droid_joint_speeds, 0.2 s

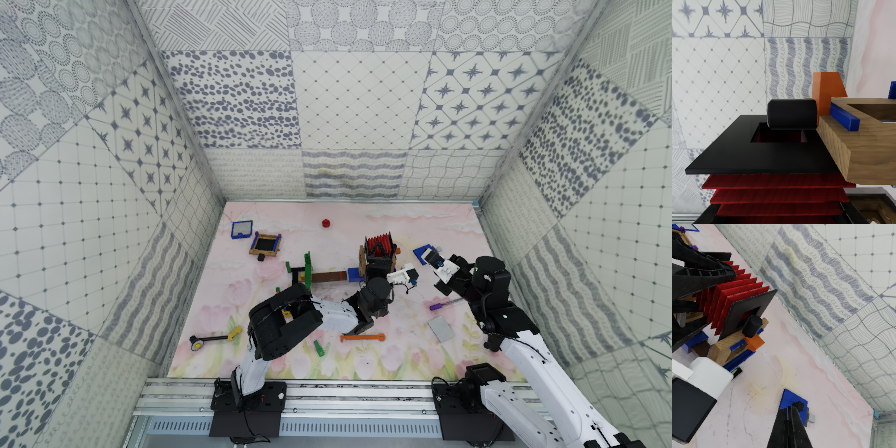R joints 9 49 36 -11 -16 -42, 306 -200 240, 82 43 -38, 57 -63 53, 0. L joints -62 115 60 59 -56 94, 358 -58 202, 100 -9 0, 0 -1 -100, 57. Camera -95 65 906, 62 1 -78, 1 -100 0

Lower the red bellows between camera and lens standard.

[0.00, 0.00, 0.00, 0.00, 0.00, 0.00, 1.00, 0.00, 0.02, -0.01, 0.03, 0.00, 0.00, 0.81]
